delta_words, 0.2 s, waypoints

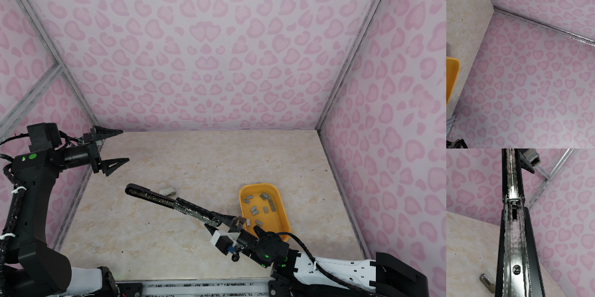R -35 657 273, -84 -8 53, 47 -59 66, 38. L -302 523 444, 87 19 46, 2 -94 34, 93. Camera 890, 0 77 64, 100 0 0

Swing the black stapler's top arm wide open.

R left 8 down 33 near 11 tipnear 1 cw 4 tipright 1 close 38 L left 58 down 45 away 32 tipaway 8 ccw 9 tipleft 9 open 1
